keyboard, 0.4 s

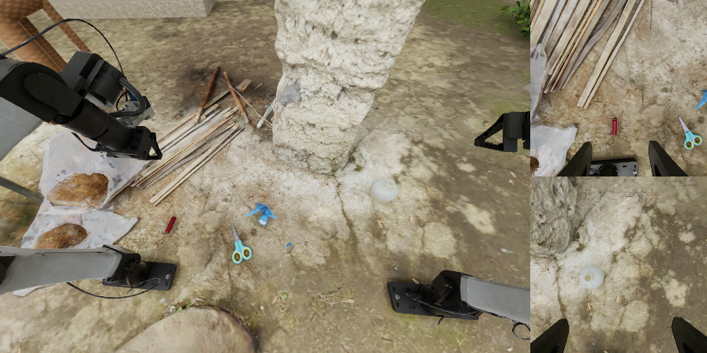R 478 306 263, 4 88 48, 99 1 -10, 92. L -312 368 307, 5 96 28, 99 -1 -15, 52. Camera 622, -3 84 54, 100 4 0

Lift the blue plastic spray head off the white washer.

L> d40 f22 s11 k4 e2 j1 x1
